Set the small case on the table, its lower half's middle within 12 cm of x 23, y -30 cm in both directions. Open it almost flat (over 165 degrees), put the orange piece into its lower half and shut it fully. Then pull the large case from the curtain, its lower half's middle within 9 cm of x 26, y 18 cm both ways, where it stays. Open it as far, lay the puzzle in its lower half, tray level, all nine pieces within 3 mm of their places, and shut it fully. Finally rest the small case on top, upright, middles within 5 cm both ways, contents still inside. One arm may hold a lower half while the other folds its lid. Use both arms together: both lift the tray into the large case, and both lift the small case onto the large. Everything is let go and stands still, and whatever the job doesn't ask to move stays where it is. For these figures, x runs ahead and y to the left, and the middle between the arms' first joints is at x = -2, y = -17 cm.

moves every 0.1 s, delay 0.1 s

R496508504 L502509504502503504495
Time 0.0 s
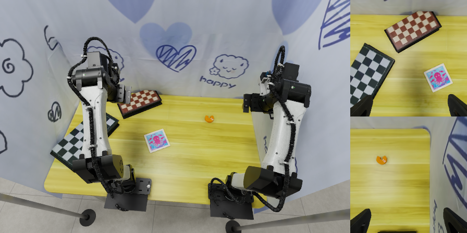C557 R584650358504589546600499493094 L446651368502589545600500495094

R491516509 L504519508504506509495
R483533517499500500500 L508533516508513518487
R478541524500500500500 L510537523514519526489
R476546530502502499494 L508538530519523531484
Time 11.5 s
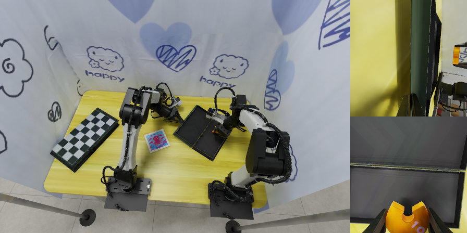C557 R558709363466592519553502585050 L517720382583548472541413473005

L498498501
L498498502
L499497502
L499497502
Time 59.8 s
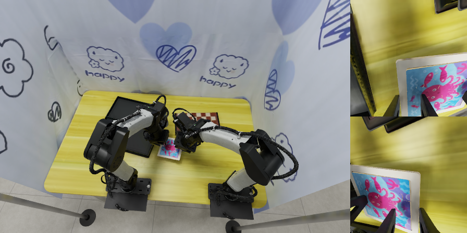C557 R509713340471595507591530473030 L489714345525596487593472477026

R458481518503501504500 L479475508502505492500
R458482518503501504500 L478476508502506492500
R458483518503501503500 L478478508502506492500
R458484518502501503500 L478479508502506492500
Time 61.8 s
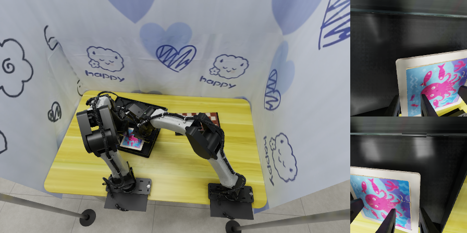C557 R462715353472596505592529474030 L442715358528596489593471477026

R489491507503500503500 L506489498500502495500
R489490507503501504500 L506489498500501495500
R489490507503501504500 L506489498500501495500
R489490507503501504500 L506489498500501495500
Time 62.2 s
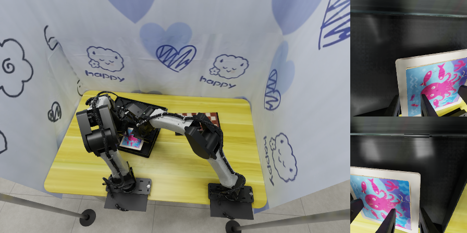C557 R461715353472596505592529474030 L442715358527596489593471476026

R489491507502500503500 L506490498499501495500
R490493506502500503500 L507491496498500495500
R492496504501500503500 L509494494498500495500
R494498502 L510496492497500495500
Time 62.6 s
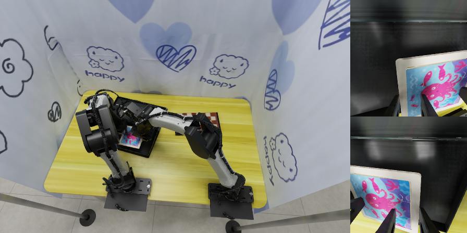C557 R460713354471596506592529474030 L441714359527596491593472475027

R495499502 L510497492497500495500
R494498503501500503500 L509497493497500495500
R493498503502500503500 L508497494498500496500
R493498503502500503500 L508498495498500496500
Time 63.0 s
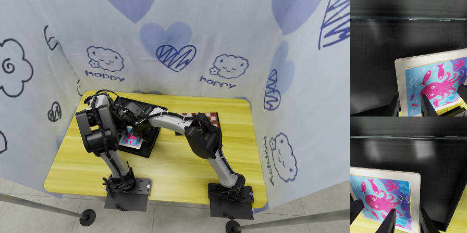C557 R461713354472596506592528474030 L441713359528595490592470475027

R493497504502500504500 L507498495498499496500
R493498503502499504500 L507498495498499497500
R492498503502499504500 L507498495498499497500
R493498504502500503500 L506498495498500497500
R493498504502500503500 L506498495498500497500
R493498504502500503500 L506498495498500497500
R492497504502499504500 L507498495498500497500
R492497504502499504500 L506498496498499497500
R492497504502499504500 L506498496498499497500
R493496504502500504500 L506498496499500497500
R493501507503501504500 L508503498498501497500
R493506509503502504500 L509508501498502497500
R494512511503503504500 L510514504498503497500
R494518513503504505500 L511521506498504497500
R493520513503503505500 L511523507499504497500
R492518513503502506500 L509523506500503497500
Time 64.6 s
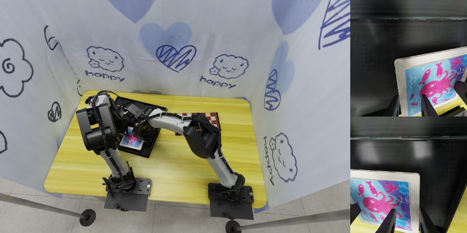C557 R462717354474596505592526472030 L442716359529595487591468475027

R493513513503502506500 L506521506501502498500
R495509511503502505500 L505521504501502499500
R499507508503502503500 L502520505501502500500
R502507507502501502500 L500519506502502501500
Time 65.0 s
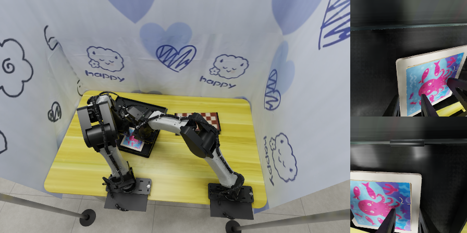C557 R462722354474597506592526471030 L443718360530595488591467474027

R506505505502501502500 L496517507
R510503503 L491515509
R514502501 L487513510
R518501499 L483511511
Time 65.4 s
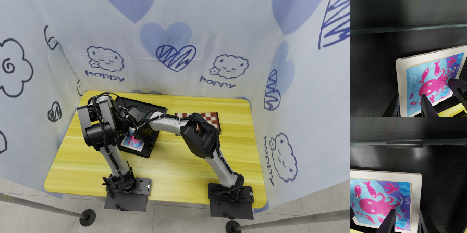C557 R462723354473596506592528471030 L443720360532594487590466472027

R517501498 L484509511502500503500
R516501498 L485508511503500505500
R516502498498501498500 L486509511503500506500
R517502497498501498500 L485509510503500506500
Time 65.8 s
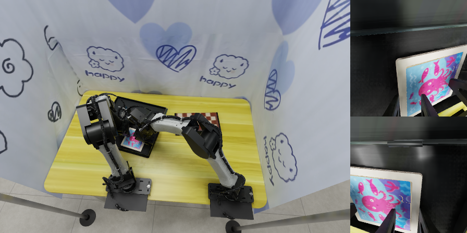C557 R462722354470595508591531471030 L442720360535593486589463472027

R517502497498500497500 L485509511503500506500
R517502498498500497500 L485509511503500506500
R516502498498501496500 L486508510503500506500
R516502497498500496500 L487506510504500507500
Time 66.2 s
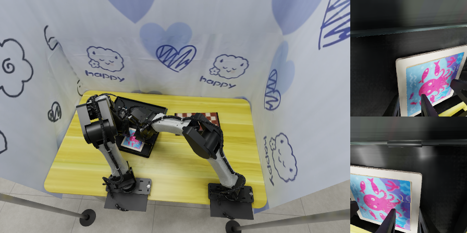C557 R462722354468594509590533471030 L442721360535593485588462473027

R515502496498500495500 L487505511505501507500
R513502495497500495500 L487504511505501507500
R511502494498500495500 L489504509504500506500
R509502494498499496500 L491502507503500505500
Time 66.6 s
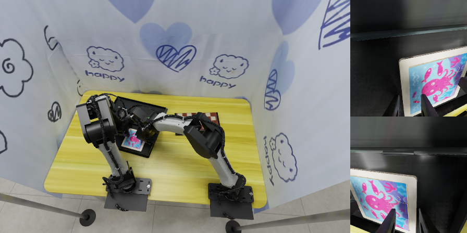C557 R463722355468594509590533471030 L441722361533594487589465472027

R508502494498500496500 L494501505502500503500
R506501495498500496500 L497500503
R505501496
R503501498
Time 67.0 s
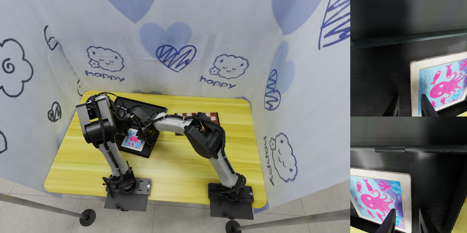C557 R465722354470595508591531471030 L439722363529595489590469471027

hold
hold
hold
hold
R499489500 L501488499
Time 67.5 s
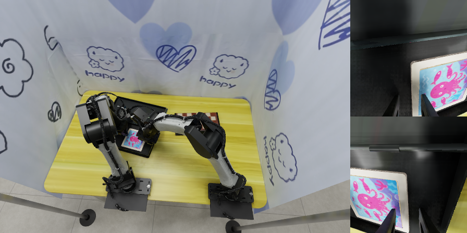C557 R466722354471596507591529470030 L439722363529595489590469471027

R499477500 L501476499
R502467513505492502500 L498459504500492500500
R503459527510485505500 L495445505500485501500
R509462543516473506500 L491440510500471502509
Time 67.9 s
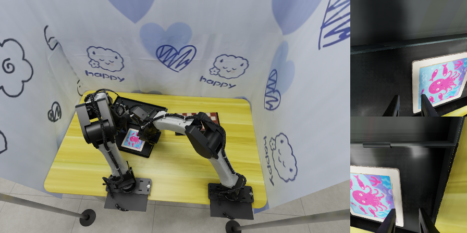C557 R468720353476597505593524473030 L437717366528596491591470472027

R514468554521464506500 L490442512499460501509
R514477557523457506500 L491450512497453500511
R510482555525452506500 L492456512497450499507
R505484553525449507505 L493458514497448498510
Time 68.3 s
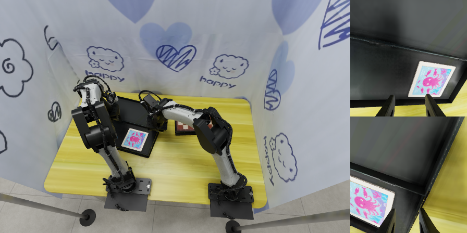C557 R478715368475596510597525504030 L431701373524597504597476505040

R500485554526447509505 L492458515499447499507
R498486557527446509505 L490458517500446499509
R496490560528446510500 L488459517500445500507
R496498560527446509500 L486459517500446501509
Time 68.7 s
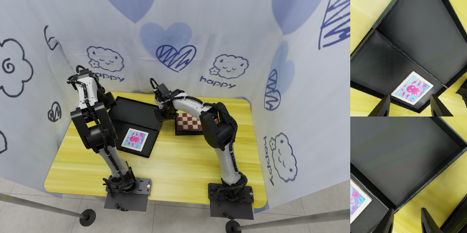C557 R486712382468594514584521550036 L427690381519597515583476551052

R497506558526446508500 L484461518500446502506
R496509553523451508500 L485467516500452502507
R494509548521456508500 L486476514499456501505
R489510535516465508500 L491487511497467500500
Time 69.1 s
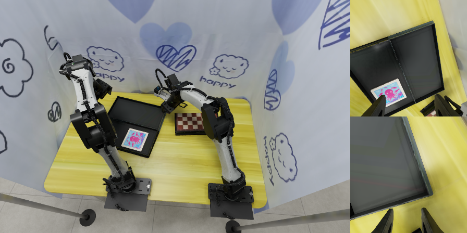C557 R491714399459590515553510584036 L421676387507596527549473583062

R485512524511473507500 L495492508497475500500
R483511512506482507500 L499497504497484500500
R484508506504488507500 L501500500497491501500
R486505504502492507500 L502501499498495501500
